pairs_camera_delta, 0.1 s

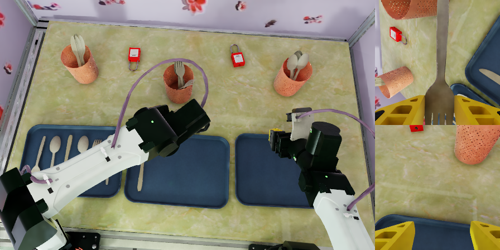R 275 18 809, -8 -45 89, 100 -8 4, 52. L -83 -13 751, -21 -26 94, 22 93 30, 26. Camera 879, 1 -34 -94

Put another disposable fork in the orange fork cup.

R: position x=+0 y=+0 z=+0 rotation rx=+0.1 ry=+0.0 rz=+0.0 grip=+1 | L: position x=-5 y=-39 z=-1 rotation rx=+0.5 ry=-9.6 rz=+14.8 grip=-26
